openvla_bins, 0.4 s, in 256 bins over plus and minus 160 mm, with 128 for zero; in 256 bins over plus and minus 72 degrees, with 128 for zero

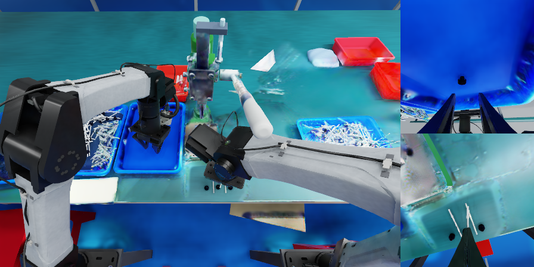R 70 123 550, 6 34 94, 94 29 -16, 2. L -156 47 604, -12 74 66, 93 32 -20, 41. Camera 580, 0 -51 -86

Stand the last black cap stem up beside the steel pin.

96 138 134 128 119 109 0 128 129 128 128 128 128 117
